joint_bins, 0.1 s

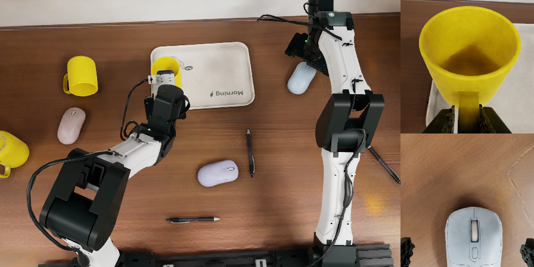R joints -4 151 141 -67 7 30, 556 -303 59, 22 -15 -96, -56 -83 0, 87. L joints -25 107 50 20 -21 -15, 450 112 96, 83 1 -55, 2 -100 0, 16. Camera 24 31 907, 35 -1 -94, -3 -100 -1

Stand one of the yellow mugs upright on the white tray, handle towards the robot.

128 131 128 132 128 128 253 128 129 128 129 129 127 0
